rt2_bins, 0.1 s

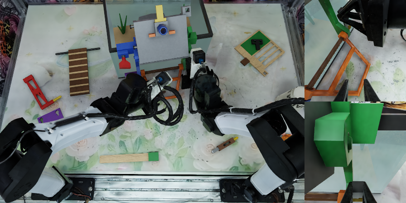R 413 -111 114, 96 18 -23, 19 -98 1, 15. L 315 -7 95, 54 -61 -58, -81 -57 -14, 25. Camera -1 3 844, 34 2 -94, 1 -100 -2

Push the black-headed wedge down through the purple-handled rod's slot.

0 128 128 126 128 128 128 255 128 128 128 128 128 128 184
